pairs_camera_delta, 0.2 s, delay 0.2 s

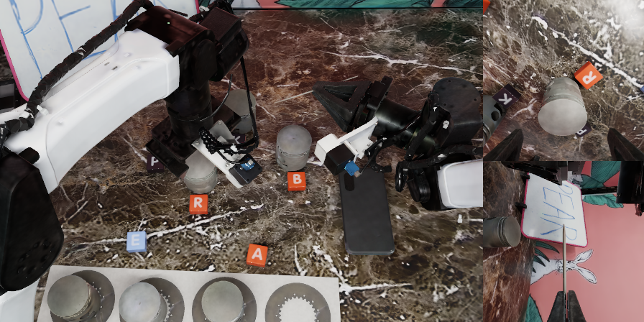R 120 -105 689, -85 -44 27, 0 -53 -85, 2. L -67 -10 705, 1 48 88, -68 64 -35, 80. Camera 713, -2 -48 -88

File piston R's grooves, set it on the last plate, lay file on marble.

R: position x=+0 y=+0 z=+0 grip=-2 | L: position x=-4 y=+14 z=+38 rotation rx=-0.1 ry=+0.3 rz=+0.7 grip=+1
